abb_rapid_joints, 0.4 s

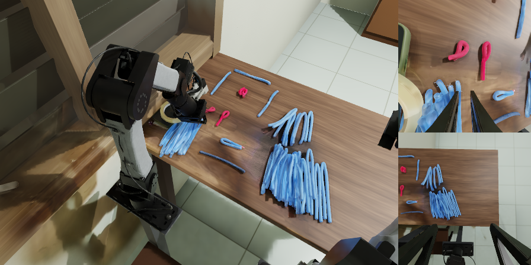R joints -12 76 97 -84 -7 -12, 270 -261 308, 48 2 -88, 2 -100 -1, 92. L joints 14 93 45 -24 23 -1, 323 234 27, 39 -30 -87, 12 -92 37, 21. Camera -191 -83 734, 52 33 -79, 54 -84 0
T_ROB_R: MoveAbsJ [-12.4,75.6,97.3,-83.9,-6.9,-12.1], vmax, fine, tool0;
T_ROB_R: g_MoveTo 92.2;
T_ROB_L: MoveAbsJ [14.2,92.6,45.2,-23.7,23.1,-1.0], vmax, fine, tool0;
T_ROB_L: g_MoveTo 21.2;

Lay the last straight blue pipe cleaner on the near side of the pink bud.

T_ROB_L: MoveAbsJ [14.2,94.2,45.1,-23.5,22.6,-0.8], vmax, fine, tool0;
T_ROB_L: g_MoveTo 20.0;
